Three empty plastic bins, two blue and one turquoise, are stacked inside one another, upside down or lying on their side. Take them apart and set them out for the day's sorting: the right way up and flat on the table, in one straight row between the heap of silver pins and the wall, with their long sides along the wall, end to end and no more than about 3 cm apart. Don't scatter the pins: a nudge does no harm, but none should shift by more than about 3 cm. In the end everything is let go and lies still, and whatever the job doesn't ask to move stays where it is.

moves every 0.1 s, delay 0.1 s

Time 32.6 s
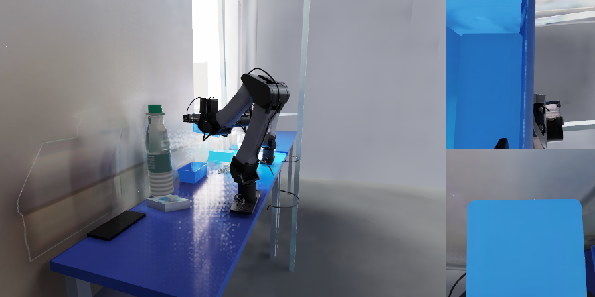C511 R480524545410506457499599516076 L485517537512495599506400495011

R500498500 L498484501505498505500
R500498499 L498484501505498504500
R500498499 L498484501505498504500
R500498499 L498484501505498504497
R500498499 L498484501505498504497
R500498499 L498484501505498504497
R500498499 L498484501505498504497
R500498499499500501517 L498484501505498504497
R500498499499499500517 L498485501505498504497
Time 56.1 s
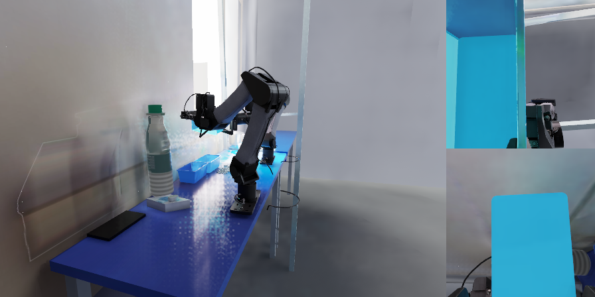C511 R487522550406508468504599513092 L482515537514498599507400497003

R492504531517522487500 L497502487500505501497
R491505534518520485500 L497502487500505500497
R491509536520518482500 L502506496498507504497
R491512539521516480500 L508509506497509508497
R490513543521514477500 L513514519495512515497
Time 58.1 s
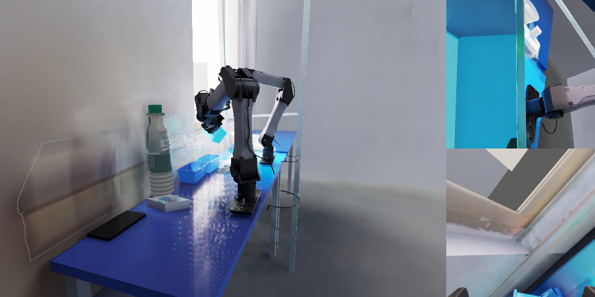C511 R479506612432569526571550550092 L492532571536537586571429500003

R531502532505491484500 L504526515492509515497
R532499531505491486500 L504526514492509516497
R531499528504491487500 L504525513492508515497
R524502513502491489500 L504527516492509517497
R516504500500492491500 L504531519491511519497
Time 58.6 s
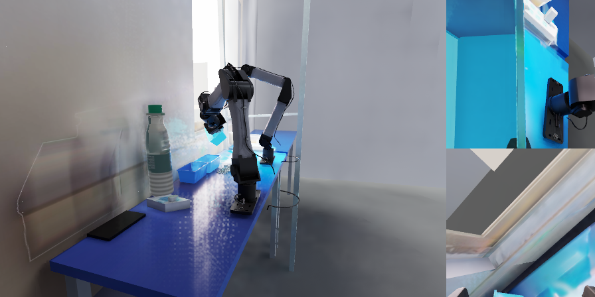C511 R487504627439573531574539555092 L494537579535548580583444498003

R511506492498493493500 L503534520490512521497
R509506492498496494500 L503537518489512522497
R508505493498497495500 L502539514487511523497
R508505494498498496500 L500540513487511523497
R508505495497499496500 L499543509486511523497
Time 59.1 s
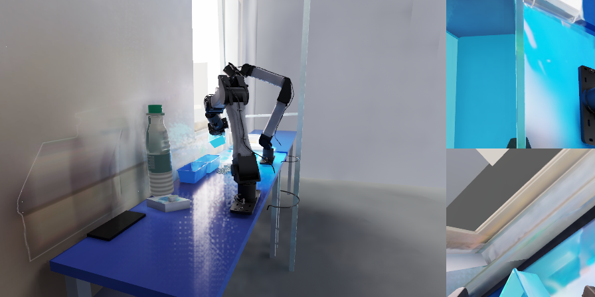C511 R488504628440575529572536559092 L496546593527565571596473489003

R508505495497499496500 L497546506485511522497
R508505495497499496500 L496546501485511521497
R508505495497499496500 L496543497485510518497
R508505495497499496500 L496538494486508515497
R508505495498499496500 L496528491489506509497
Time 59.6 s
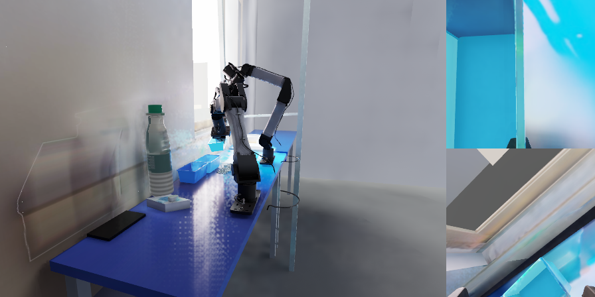C511 R488504628440575528572536559092 L496558599514578560598497480003

R508505495498499496500 L496525490490505507497
R508505495498499496500 L496524489490505505497
R509505496498499496500 L497524491491505505497
R509505496498499496500 L499525491491505504497
R509505496497499496500 L501525490490504503497
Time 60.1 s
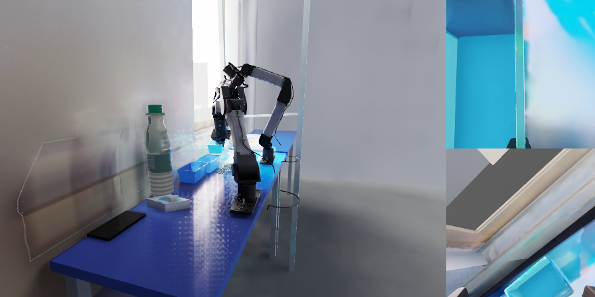C511 R488504628440575528572536559092 L495563599508583556597507476003

R508505495497499496500 L500524491491504503497
R508504495497499496500 L500523491491504503497
R508504495497499496500 L499520490492503502497
R508505495497500496500 L499517490492503500497
R508505495498500496500 L499515490493502499497
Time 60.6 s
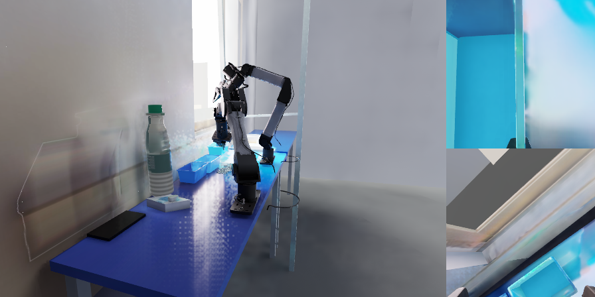C511 R488504627440575528572536560092 L496566599505585552596511473003

R508505495497500496500 L499514490494502498497
R509505496497500496500 L500515489494502497497
R509505496497500496500 L500515489494502497497
R509505496497500496500 L500515489494502497497
R508505495497500496500 L500515489493501497497
R508505495498500496500 L500515489493501497497
R509504496498500496500 L500515489494501497497
R509505496497500496500 L500514490494501497497
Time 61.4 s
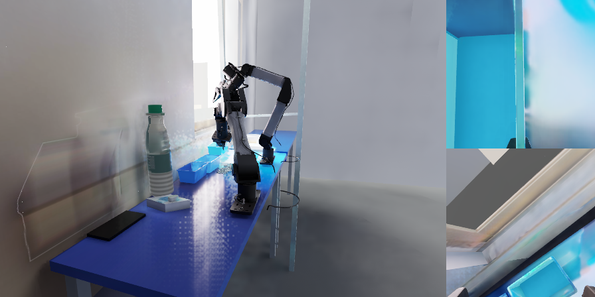C511 R488504627440575528572536560092 L495566599504585552595512472003

R509505496497500496500 L500514490494501497497
R509505496498500496500 L500514490494501497497
R509505496497500496500 L500514490494501497497
R509505496497500496500 L501521488494502496497
R509505496497500496500 L502526486494503495497
R508505495498500496500 L503530485494503495497
R508505495497500496500 L505532485495504494497
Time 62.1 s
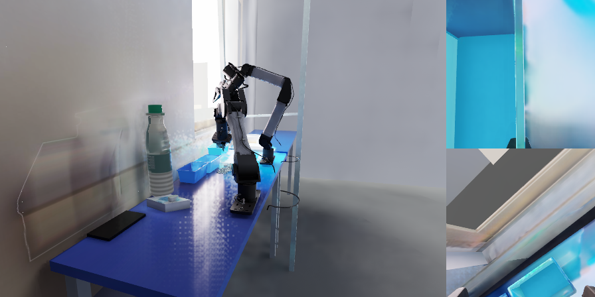C511 R488504627440575528572536560092 L496568597504587550595511472003

R509505496497500496500 L505528489497504494497
R509504496498500496500 L504523493499503494497
R509505496498500496500 L502521496500503495497
R509505496497500496500 L502521497501502495497
R509505496497500496500 L501518497500502495497
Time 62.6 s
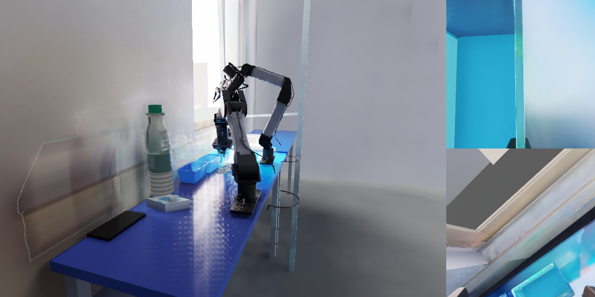C511 R488504627440575528572536560092 L497576594507588546595509469003

R509504496498500496500 L501515497500502495497
R508505495498500496500 L501514495499502495527
R509505496497500496500 L501514494498501495527
R509504496497500496500 L501514494498501495519
R509505496498500496500 L501514493498501495500
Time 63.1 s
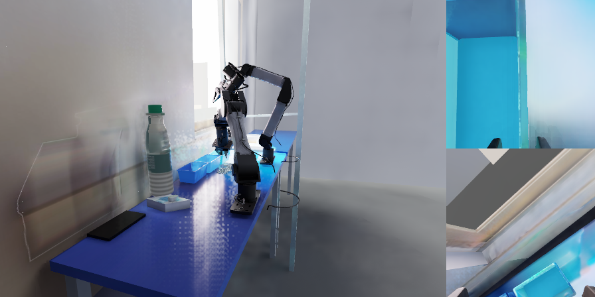C511 R488504627440575528572536560092 L497576595507588548595510469029

R508504495498500496500 L501514493498501495500
R509505496497500496500 L501515493498501495500
R509505496497500496500 L501505490497501495500
R509505496497500496500 L501495488497501495500
R508505495498500496500 L500483485498501495500
R509505495498500496500 L500471483498501495500
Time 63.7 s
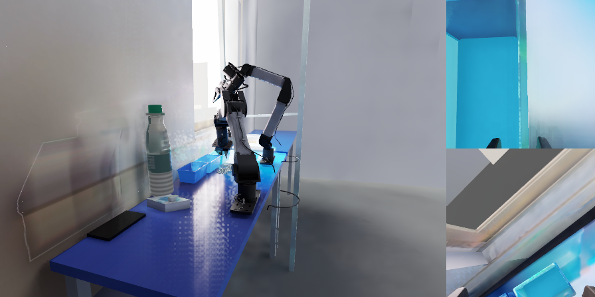C511 R488504627440575528572536560092 L497576595507588547595509469029

R509505496497500496500 L500458479498501495500
R509505496497500496500 L500445476499501495500
R509505496498500496500 L503435466498501494540
R509505496498500496500 L506434456496500494540
R509505496497500496500 L508443449493500493540
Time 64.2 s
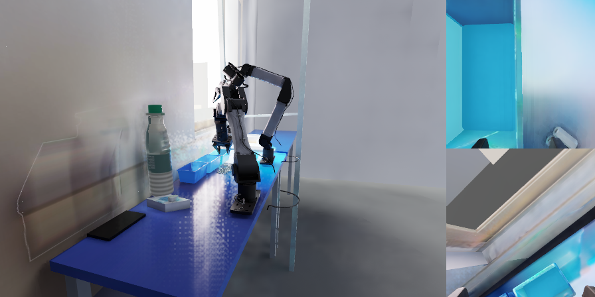C511 R488504627440575528572536560092 L497565587508590543595506469068

R509505496497500496500 L509456449492501493523
R509505496498500496500 L509471452490501493513
R508505495498500496500 L508481457490500493500
R509505496497500496500 L508486461491500493500
R509505496497500496500 L507485464493500494500
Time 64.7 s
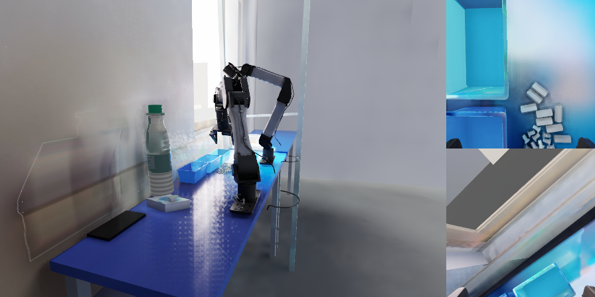C511 R488504627440575528572536560092 L498554577509593536595502469091

R509505496498500496500 L506483467495500494500
R508505495498500496500 L506483470496500494500
R509504496498500496500 L506485472496500494500
R509505496497500496500 L506488473496500494500
R509505496497500496500 L506489473496500494500
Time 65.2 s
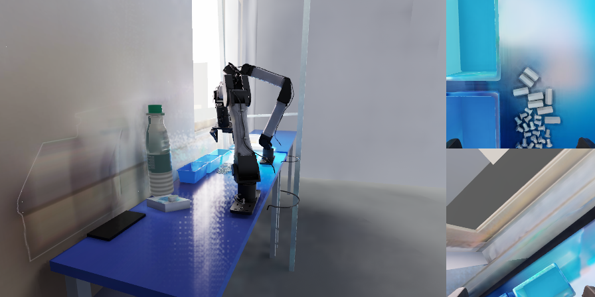C511 R488504627440575528572536560092 L499551572510594533595501469091

R509504496497500496500 L506488473496500494500
R509505496498500496500 L505488475496500494500
R508504496498500496500 L505489478497500494500
R509505496497500496500 L505490481498500494500
R509505496497500496500 L505490483499501495500
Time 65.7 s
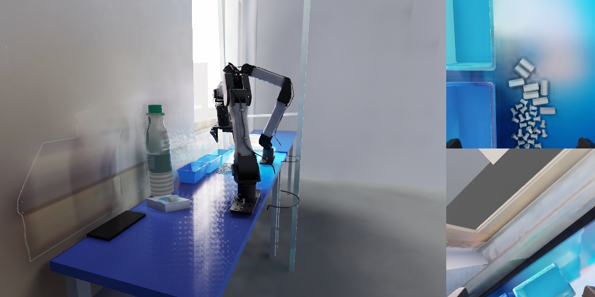C511 R488504627440575528572536560092 L499550569510595531595500469091

R509505496498500496500 L505490483499501495500
R508505495498500496500 L505490483499500495500
R509505496497500496500 L505490483499500494500
R509505496497500496500 L505490483499500494500
R509505496497500496500 L505490483499500494500
R508505495498500496500 L505490483499500495500
R508504496498500496500 L504490483499500495500
R509505496497500496500 L504491487499500496500
R509505496497500496500 L504494490499500496500
R509505496497500496500 L504496490498501496500
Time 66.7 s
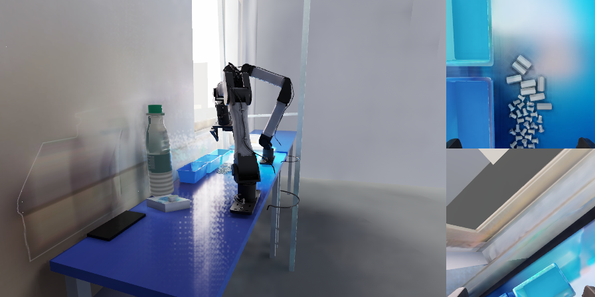C511 R488504627440575528572536560092 L500549568512594531595498469091

R509505496498500496500 L504496490498500496500
R508505495497500496500 L504496490499500496500
R507504496498500496500 L503495491499500496500
R507503497498500497500 L503495492499500496500
R506502497498500497500 L503495492499500497500
